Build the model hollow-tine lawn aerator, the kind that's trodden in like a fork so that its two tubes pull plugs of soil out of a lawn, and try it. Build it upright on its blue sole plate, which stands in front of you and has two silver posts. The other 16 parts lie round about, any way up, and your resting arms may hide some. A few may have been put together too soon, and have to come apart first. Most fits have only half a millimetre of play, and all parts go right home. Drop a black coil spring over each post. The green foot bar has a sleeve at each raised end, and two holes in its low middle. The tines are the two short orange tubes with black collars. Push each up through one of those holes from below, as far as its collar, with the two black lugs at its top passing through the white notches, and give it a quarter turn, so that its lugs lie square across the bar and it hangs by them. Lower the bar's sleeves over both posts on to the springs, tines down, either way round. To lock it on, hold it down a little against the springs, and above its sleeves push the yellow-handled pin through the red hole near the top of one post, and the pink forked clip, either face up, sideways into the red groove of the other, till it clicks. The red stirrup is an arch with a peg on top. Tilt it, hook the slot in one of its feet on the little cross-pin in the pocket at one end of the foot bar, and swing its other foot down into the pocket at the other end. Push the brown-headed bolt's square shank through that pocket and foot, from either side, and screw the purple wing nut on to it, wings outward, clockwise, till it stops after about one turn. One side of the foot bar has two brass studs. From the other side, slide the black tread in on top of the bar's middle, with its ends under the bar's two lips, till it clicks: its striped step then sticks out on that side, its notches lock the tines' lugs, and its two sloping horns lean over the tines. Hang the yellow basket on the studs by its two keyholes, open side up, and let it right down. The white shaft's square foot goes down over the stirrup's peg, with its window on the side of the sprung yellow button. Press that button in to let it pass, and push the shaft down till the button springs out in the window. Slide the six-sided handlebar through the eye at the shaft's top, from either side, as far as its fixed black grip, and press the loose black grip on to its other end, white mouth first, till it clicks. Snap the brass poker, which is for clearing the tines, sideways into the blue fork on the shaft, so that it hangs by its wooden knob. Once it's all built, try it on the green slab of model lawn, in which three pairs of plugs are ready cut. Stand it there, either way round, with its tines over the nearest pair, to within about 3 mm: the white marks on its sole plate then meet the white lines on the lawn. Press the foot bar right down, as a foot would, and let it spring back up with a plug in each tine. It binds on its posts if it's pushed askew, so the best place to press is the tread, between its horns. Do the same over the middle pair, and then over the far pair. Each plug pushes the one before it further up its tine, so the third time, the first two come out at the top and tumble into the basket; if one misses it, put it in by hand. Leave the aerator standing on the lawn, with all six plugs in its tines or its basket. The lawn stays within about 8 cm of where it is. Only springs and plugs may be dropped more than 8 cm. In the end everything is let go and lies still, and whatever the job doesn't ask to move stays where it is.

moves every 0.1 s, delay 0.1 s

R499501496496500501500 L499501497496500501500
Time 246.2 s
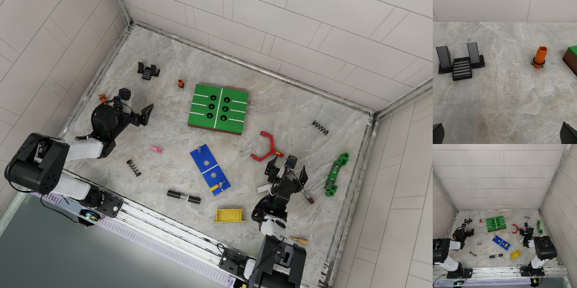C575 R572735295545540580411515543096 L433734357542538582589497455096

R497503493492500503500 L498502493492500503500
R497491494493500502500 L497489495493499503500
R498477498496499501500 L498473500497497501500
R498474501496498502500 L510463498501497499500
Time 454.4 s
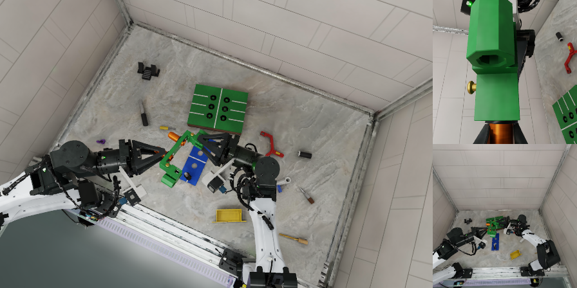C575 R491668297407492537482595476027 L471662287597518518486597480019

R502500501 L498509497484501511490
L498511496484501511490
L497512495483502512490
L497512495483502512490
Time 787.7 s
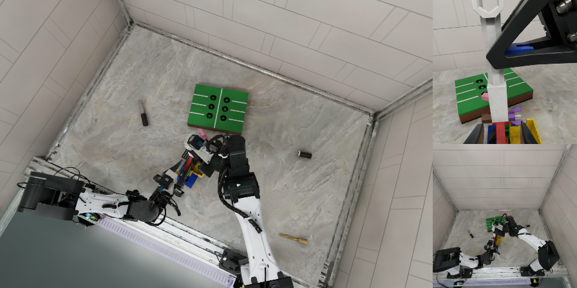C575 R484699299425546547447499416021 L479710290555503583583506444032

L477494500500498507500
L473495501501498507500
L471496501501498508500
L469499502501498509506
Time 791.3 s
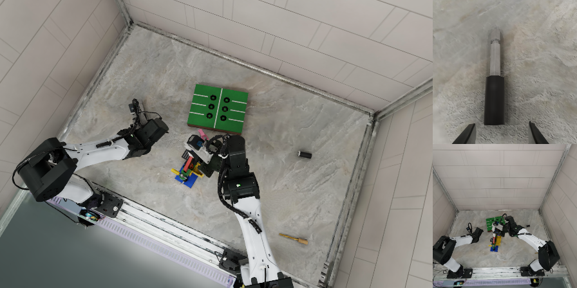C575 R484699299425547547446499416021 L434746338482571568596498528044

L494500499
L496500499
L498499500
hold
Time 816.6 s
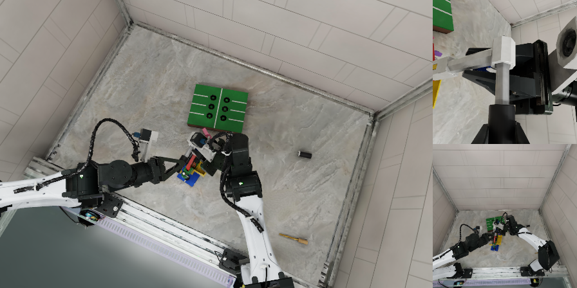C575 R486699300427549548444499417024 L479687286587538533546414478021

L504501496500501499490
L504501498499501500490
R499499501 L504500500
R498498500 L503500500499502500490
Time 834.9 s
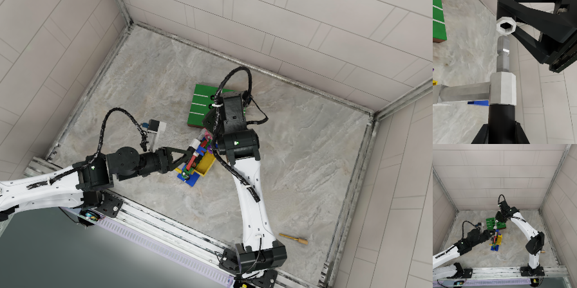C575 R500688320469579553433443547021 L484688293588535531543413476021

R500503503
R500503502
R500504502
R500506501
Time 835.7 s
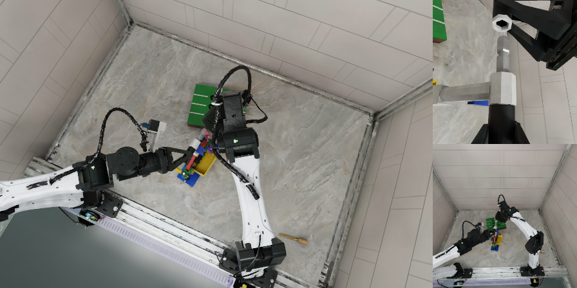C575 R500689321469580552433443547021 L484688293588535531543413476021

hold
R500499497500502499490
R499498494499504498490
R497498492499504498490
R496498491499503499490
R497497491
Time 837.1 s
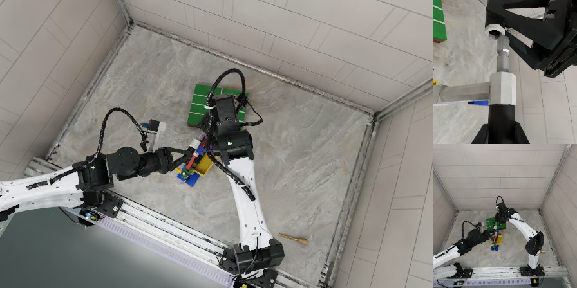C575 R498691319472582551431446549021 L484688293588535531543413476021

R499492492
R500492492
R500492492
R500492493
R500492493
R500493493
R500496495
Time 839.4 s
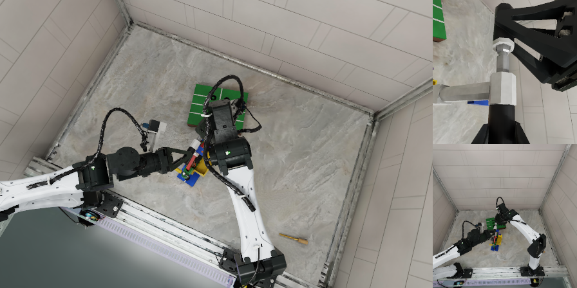C575 R497689314473581552432446549021 L485688293589535531543413476021

R497500496
R497500496
R497500496
R497500496
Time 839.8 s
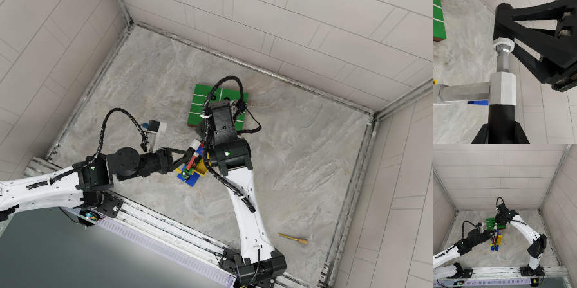C575 R497689314473581553432446549021 L485688293589535531543413476021

R497500496
R497500497
R497500497
R497500497
R497500497
R497500497
R497500497
R497500497
R497500497
R498500498
R498500498
R498500498
R498500498
R498500498
R498500498
R498500498
R498500498
R498500499
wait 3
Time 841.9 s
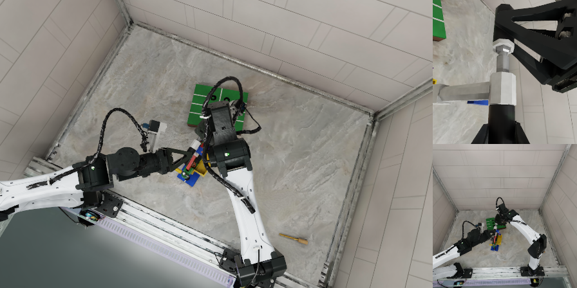C575 R497689314474581552431446549021 L485688292589535531543413476021

hold
R496501494497500502490 L500499503
R494503489495499503490 L500499505500498500490
R490503485494499503490 L500498505
R486503482494498504490 L500498506501497500490
R486502484494495504490 L499498507501497499490
R486501487495493504490 L499497508501496499490
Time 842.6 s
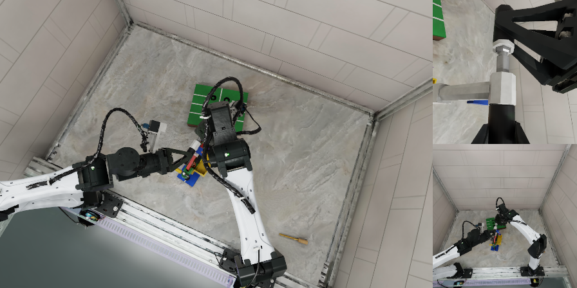C575 R497689313474581552432446550021 L485688292589535530543413476021

R488500490497492503490 L499497509501496499490
R489499493499491503490 L499497510501496499490
R489499493500493502490 L499497510501495499490
R490499494502495501490 L499497510501495499490
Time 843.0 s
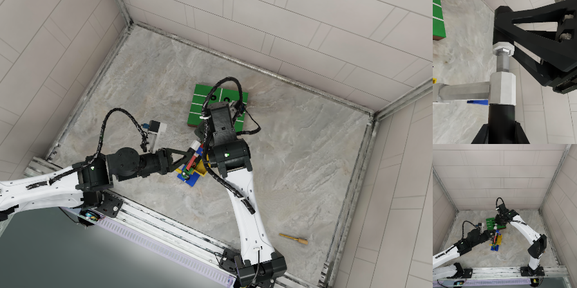C575 R496689312472582551431446548021 L485688292589535530543413475021

R493501493501499500490 L499497511501495499490
R496502494501502499490 L499496510501495499490
R495503492498502500490 L500497510501495499490
R495505491496503501490 L499496511501495499490
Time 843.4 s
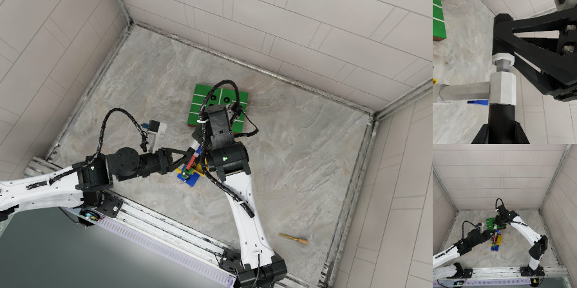C575 R494688310471581551430446546021 L484688292588535531543413476021

R499505496495504503490 L500497510501496499490
R501504499495505504490 L499497509501496499490
R498502498496504504490 L499497509501496499490
R496501496497504503490 L499497509501496499490
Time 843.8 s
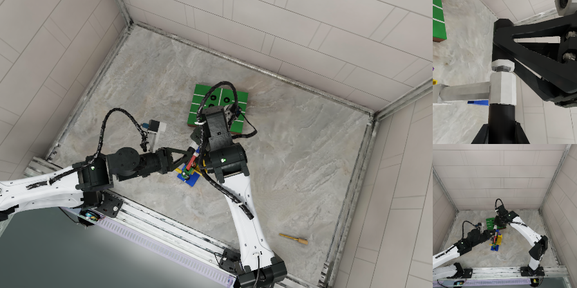C575 R494688310472581551430446547021 L485687293588535531543413476021

R492502491496500504490 L499497509501496499490
R489503486495497504490 L499497509501496499490
R490502488497497503490 L499497509501496499490
R491500491499497503490 L499497509501496499490
R488503486497498503490 L499497509501496499490
R487505482496498503490 L499497509501496499490
R490505486495499503490 L500497509501496499490
R491503488495498503490 L499497509502496499490
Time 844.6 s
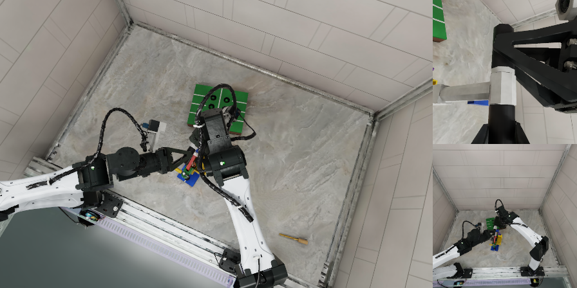C575 R493688308471581551430446546021 L485687293588535531543413476021

R490503489495498503490 L499497509502496499490
R490503489495498503490 L499497509502496499490
R490503488495498503490 L499497509502496499490
R490503489495498503490 L499497509502496499490
R494501494497499502490 L500499504501498499490
R498499500499501501490 L501500499500500500490
R500499501500502501490
R501500503
R501500502
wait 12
R501501501499502500514 L500500500500500500517
R501501501499502500513 L500500500500500500517
R501501501499502500512 L500500500500500500515
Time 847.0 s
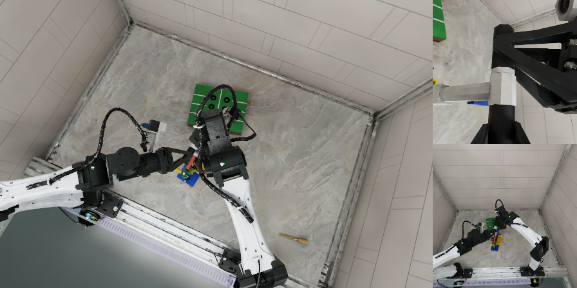C575 R491689307470582549430446547027 L484688294588536532544413476029

R511498511503505498500 L502496493500503498500
R516496517506506496500 L502493490500505497500
R516496517506506496500 L502493490500505497500
R513496515506505496500 L502493491500505497500
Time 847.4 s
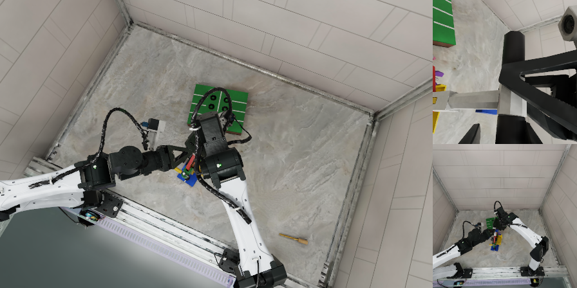C575 R489689304467583545431446548033 L484689295586537535546414478037

R509497512505503497500 L502493493500504497500
R504499508503502498500 L501494495500503498500
R501500505 L501496496
R500501502 L501497498
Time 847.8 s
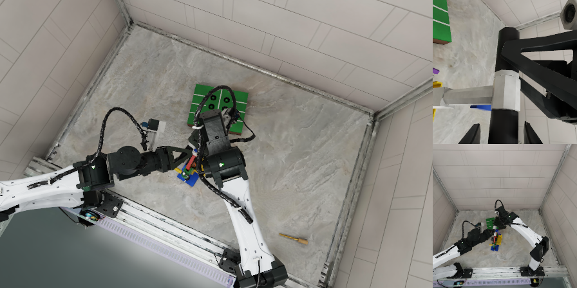C575 R492688307471581550432445548033 L484688294587536533545413477037

R499502501 L501498499
R499503500
R499503499
R499503499
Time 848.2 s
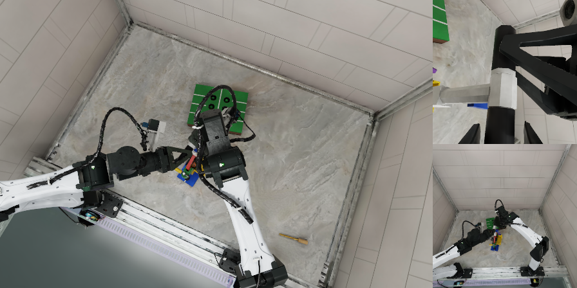C575 R492688308471581551432445548033 L484688294588536532544413477037

R499503499
R499503499
R499503499
R499502500
R499502500
R502494494501499501500 L491496497501500498500
R505485489503500501500 L483493494502500495500
R511481486505501501500 L476492492502500494500
R518477483506502501500 L476493491502501494500
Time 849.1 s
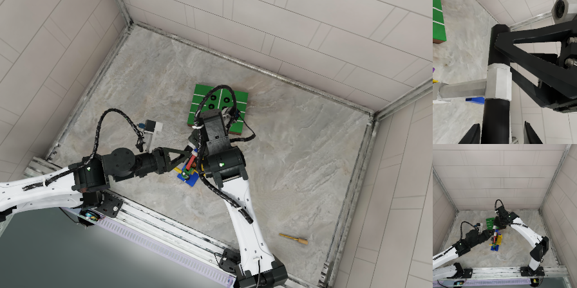C575 R492687308471580552432445548033 L481686292589532532540412475037

R523485486504504500500 L486498495501500497500
R524495492502504499500 L494503498
R523506496499505498500 L499507500
R524512497497505498500 L500509501
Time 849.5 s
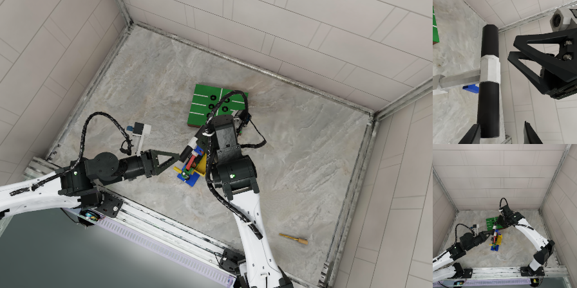C575 R500683305473578556434443549033 L477682290591526532535410473037

R527511497498506498500 L500509501
R529511497498506497500 L500509501
R536513495498507496500 L500507501
R541513495498509496500 L500505501
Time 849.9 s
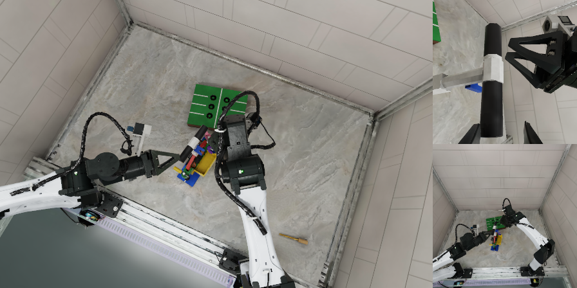C575 R507688306478581554436446555033 L477683290591527532536410473037

R551516492497511495500 L500504501
R558518490497513495500 L500503501
R566523483495515494500 L500503501
R571527478494517494500
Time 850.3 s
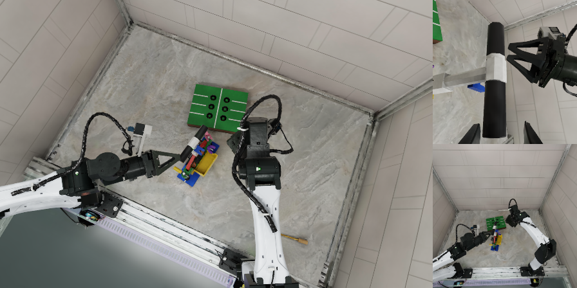C575 R524695304488585551442452566033 L477684290591527532536411474037

R573529470493518494500
R572530465492518494500
R568530458492518495500
R565530454491518496500
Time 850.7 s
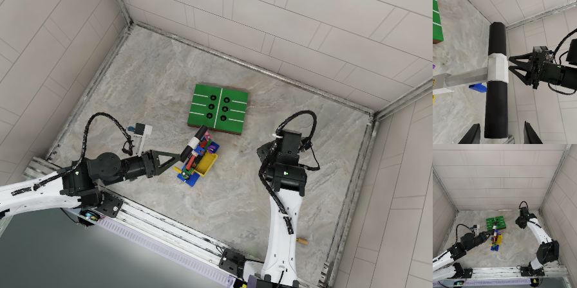C575 R548706295501590543456462581033 L477684290591528532537411474037

R560531447490518497500
R556531443490518497500
R549532436489518498505
R544532432489518499505
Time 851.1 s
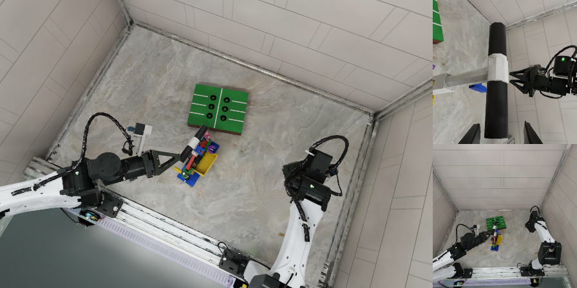C575 R568718279510595531476472593034 L477684290591528532537411474037

R536532428489518500500
R530533425488519501500
R519532424488519502500
R512531424489518504500
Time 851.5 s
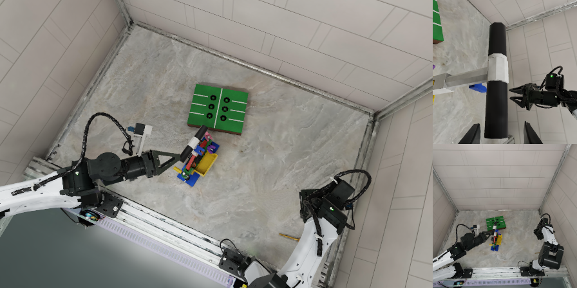C575 R581729256513598516499484599038 L477684290591528532537411474037

R503527433490516504500
R498522441491514504500
R493517454493510503500
R491514461494509503500
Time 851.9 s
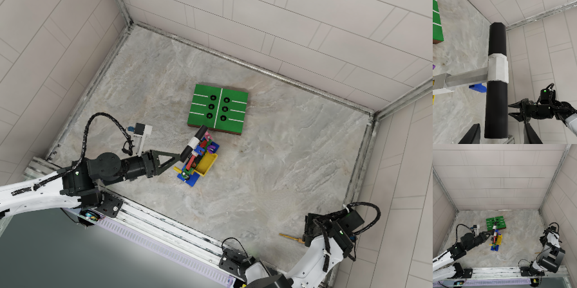C575 R584738236509599505519493598038 L477684290591528532537411474037

R490511468495507503500
R489510473496506503500
R490507481496504503500
R491504487497502502500
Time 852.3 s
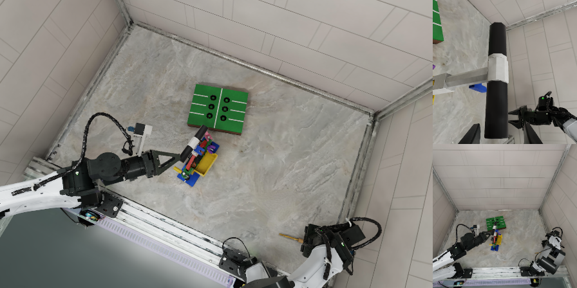C575 R583742227507600501528497596038 L477684290591528532537411474037

R492501492
R492501493
R492501493
R492501493
R492501493
R494501495
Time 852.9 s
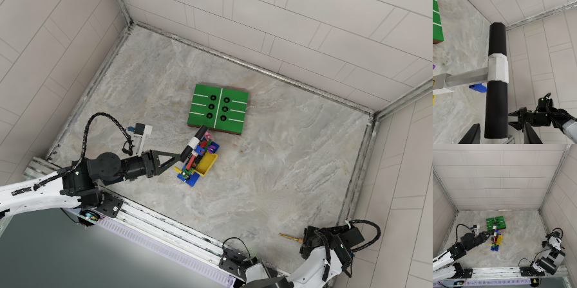C575 R582742226507600501528498596038 L477684290591528532537411474037

R497500497
R498500498
R498500499
hold
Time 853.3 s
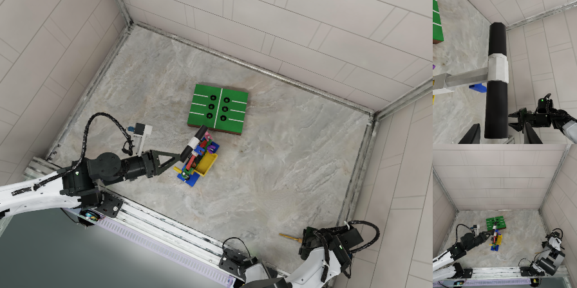C575 R582742225506600499528499596038 L477684290591528532537411474037

hold
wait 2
R506507503501500497500
R512514507502500495500
R509521505501500497500
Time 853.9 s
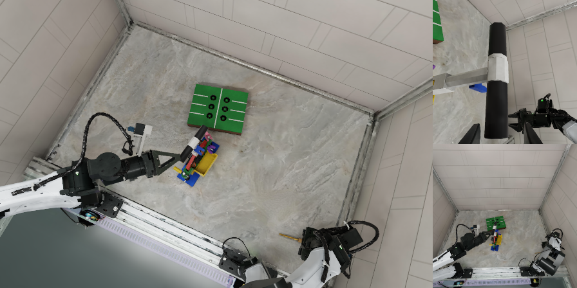C575 R581743225506600499528499596038 L477684290591528532537411474037

R506524504501500499500
R504521503
R505517503
R504513503501500499500
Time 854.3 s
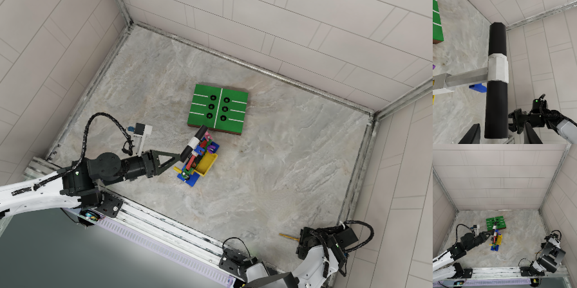C575 R581749225505600499528500596038 L477684290591528532537411474037

R502513502500500500500
R501510501
R501507502
R502504502
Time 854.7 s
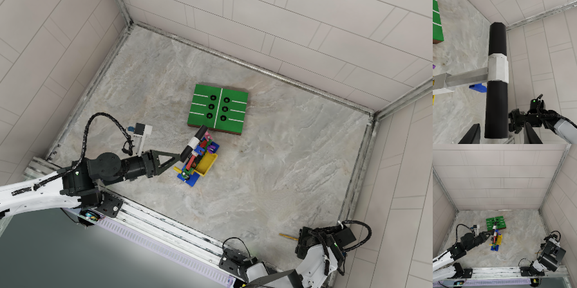C575 R581752225505600499528500596038 L477684290591528532537411474037

R502504502
R501504502
R501504502
R501503501
